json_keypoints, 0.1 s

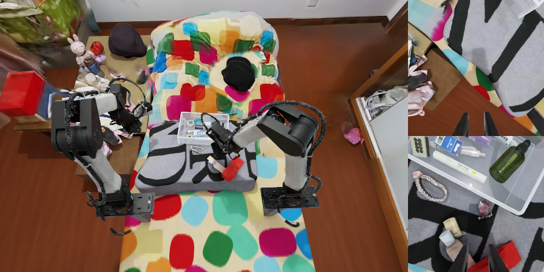R 252 -72 105, 38 10 -92, 36 -93 5, 22. L 326 300 174, 12 -16 -98, -77 -64 1, 16. Camera -174 21 996, 48 -2 -88, -4 -100 0
{"right": {"points": [206.3, -84.0, 215.7, 244.4, -52.4, 104.4, 259.4, -91.7, 106.3]}, "left": {"points": [311.9, 318.8, 292.0, 311.7, 288.3, 174.5, 339.7, 311.5, 174.1]}}

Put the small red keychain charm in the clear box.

{"right": {"points": [211.4, -79.1, 188.9, 266.9, -44.9, 85.9, 276.0, -86.8, 85.8]}, "left": {"points": [311.7, 318.7, 292.1, 311.4, 288.3, 174.6, 339.4, 311.6, 174.1]}}
